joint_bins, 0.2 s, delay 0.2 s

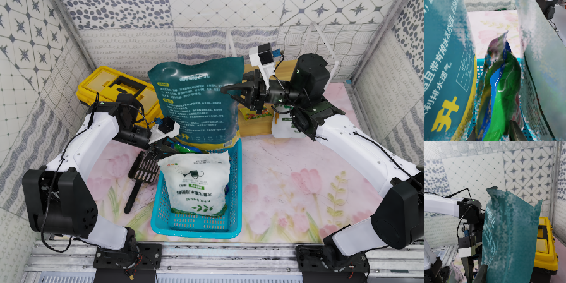R joints 26 86 73 17 -58 10, 316 9 399, 10 99 4, 99 -10 -12, 18. L joints -5 86 71 -73 59 90, 250 143 215, -6 -86 -50, -100 7 0, 27. Camera -127 25 842, 55 3 -84, 2 -100 -3

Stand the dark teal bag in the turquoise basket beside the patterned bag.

128 129 128 128 128 128 0 128 128 128 128 128 128 61
